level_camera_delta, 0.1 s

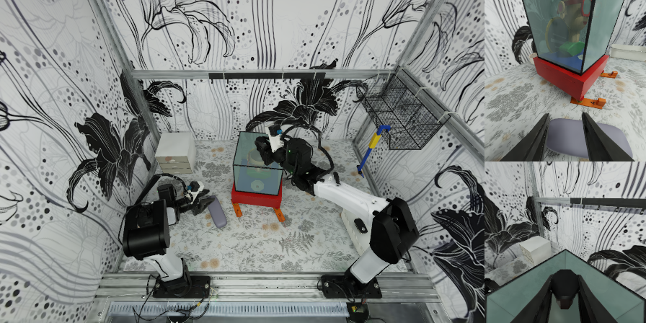R 67 574 567, -60 11 79, 80 -1 61, 36. L -151 801 465, 82 26 51, 53 -1 -85, 44. Camera 901, -1 77 63, 100 1 0

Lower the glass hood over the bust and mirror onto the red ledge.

R502502497497499498485 L500500500500500500501
